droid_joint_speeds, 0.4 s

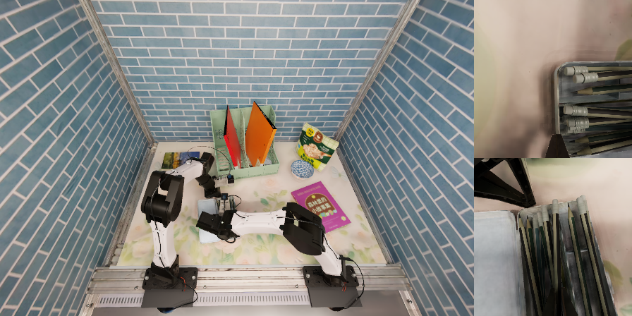R joints 73 125 89 -39 38 66, 234 101 48, 64 1 -77, 3 -100 1, 5. L joints -16 115 79 -51 24 62, 339 137 38, -8 -40 -91, -97 -17 16, 0. Camera -123 64 885, 64 -2 -77, -1 -100 1

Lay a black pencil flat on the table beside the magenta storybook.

[-0.05, -0.25, -0.18, -0.03, -0.01, -0.07, 1.00, 0.00, 0.00, 0.00, 0.00, 0.00, 0.00, 1.00]
